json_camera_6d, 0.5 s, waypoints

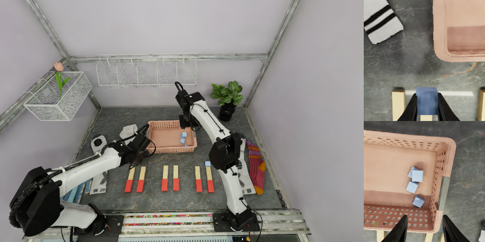R 37 35 800, -1 49 87, 99 -12 7, 48. L -216 203 761, -3 31 95, 100 1 3, 26. Camera 790, 0 -64 -77
{"right": {"position": [0.037, 0.035, 0.800], "rotation": [-0.136, -0.865, 0.483, 0.991, -0.115, 0.073], "gripper": 0.048}, "left": {"position": [-0.216, 0.203, 0.761], "rotation": [-0.001, -0.950, 0.312, 1.000, 0.007, 0.026], "gripper": 0.026}}

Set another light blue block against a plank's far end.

{"right": {"position": [0.020, 0.034, 0.845], "rotation": [-0.123, -0.885, 0.450, 0.992, -0.116, 0.043], "gripper": 0.048}, "left": {"position": [-0.218, 0.216, 0.771], "rotation": [-0.005, -0.958, 0.287, 1.000, -0.010, -0.017], "gripper": 0.000}}
